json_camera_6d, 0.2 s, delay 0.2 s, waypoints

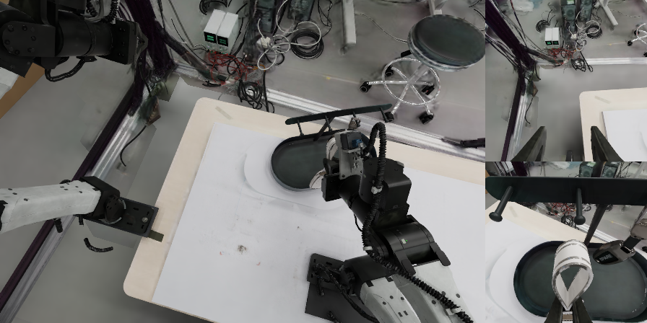R 199 1 605, -19 -52 83, 97 -21 9, 10. L -213 -238 507, 21 -39 90, 94 32 -9, 44. Camera 704, 0 -36 -93
{"right": {"position": [0.199, 0.001, 0.605], "rotation": [-0.128, -0.824, -0.551, 0.973, -0.213, 0.093], "gripper": 0.010}, "left": {"position": [-0.213, -0.238, 0.507], "rotation": [0.250, -0.867, -0.431, 0.945, 0.316, -0.086], "gripper": 0.044}}

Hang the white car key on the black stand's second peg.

{"right": {"position": [0.200, -0.004, 0.598], "rotation": [-0.127, -0.807, -0.577, 0.974, -0.212, 0.081], "gripper": 0.000}, "left": {"position": [-0.213, -0.238, 0.507], "rotation": [0.247, -0.866, -0.435, 0.946, 0.312, -0.085], "gripper": 0.044}}
